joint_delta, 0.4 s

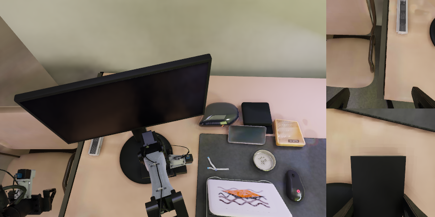R joints 21 124 93 -57 18 100, 404 -133 32, 12 -28 -95, -98 -19 -7, 59. L joints 26 58 50 -47 14 19, 256 311 182, 60 3 -80, 6 -100 0, 90. Camera 142 -205 985, 49 11 -86, 7 -99 -9

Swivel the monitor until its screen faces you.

R558460468462418658462 L500500500500500500499
